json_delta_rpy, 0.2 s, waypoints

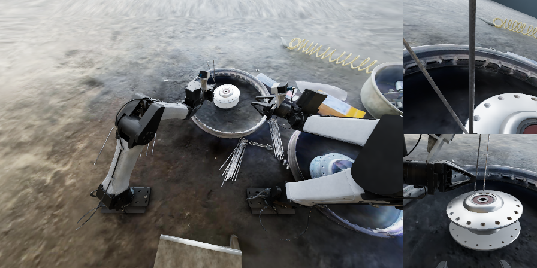R 408 -266 143, 61 76 -23, 78 -63 -2, 39. L 558 -79 88, 77 -62 -13, -57 -77 28, 2. Camera 50 -9 562, 41 0 -91, 1 -100 0

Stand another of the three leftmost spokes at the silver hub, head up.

{"right": {"position": {"x": 0.1, "y": 0.0, "z": 0.2}, "rotation": {"roll": 0.0, "pitch": -0.1, "yaw": 0.0}, "grip": 0.43}, "left": {"position": {"x": -9.7, "y": -12.5, "z": 2.0}, "rotation": {"roll": -1.6, "pitch": -1.0, "yaw": -1.9}, "grip": 0.00}}
